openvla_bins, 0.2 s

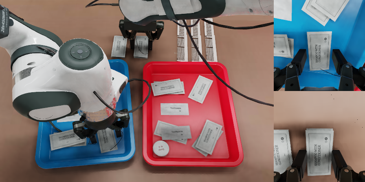R 16 -156 890, 1 51 86, 100 6 -5, 46. L -87 126 730, 1 52 86, 97 -23 13, 56. Camera 702, -1 -51 -86

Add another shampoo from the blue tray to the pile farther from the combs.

128 127 128 129 127 128 112 129 129 128 128 128 128 172
